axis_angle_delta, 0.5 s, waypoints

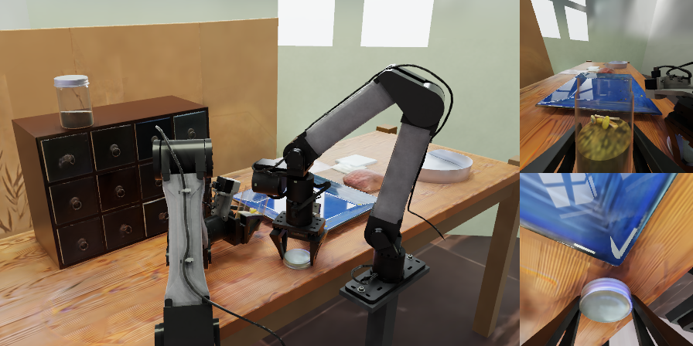R 168 -148 15, -1 -1 -100, -91 -42 1, 65. L 313 -128 69, 6 -100 -2, -100 -6 2, 63. Camera -430 494 559, 70 -62 -37, -66 -75 0

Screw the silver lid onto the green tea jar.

right position: 0.5 0.1 7.2; rotation: 0.27 -0.20 0.94 9.8; gripper: 2.4
left position: 0.0 0.0 -0.1; rotation: 0.37 -0.03 -0.93 0.2; gripper: 2.2
